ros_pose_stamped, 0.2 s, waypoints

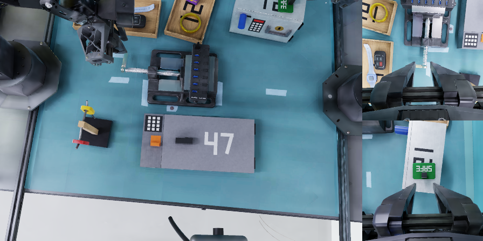R 222 -271 178, 0 50 -87, 100 0 0, 30. L 41 164 182, 4 -42 -91, -100 -8 0, 25. Camera -250 14 790, 20 1 -98, 8 -100 1
right_pose: {position: {x: 0.2223, y: -0.2707, z: 0.1782}, orientation: {x: -0.683, y: -0.683, z: -0.185, w: 0.182}}
right_gripper: {position: 0.0304}
left_pose: {position: {x: 0.0411, y: 0.1636, z: 0.1825}, orientation: {x: 0.718, y: -0.662, z: 0.159, w: 0.144}}
left_gripper: {position: 0.0253}

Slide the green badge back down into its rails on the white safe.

right_pose: {position: {x: 0.2231, y: -0.2632, z: 0.1652}, orientation: {x: -0.683, y: -0.681, z: -0.188, w: 0.186}}
right_gripper: {position: 0.0298}
left_pose: {position: {x: 0.0412, y: 0.1635, z: 0.1823}, orientation: {x: 0.720, y: -0.661, z: 0.154, w: 0.144}}
left_gripper: {position: 0.0240}
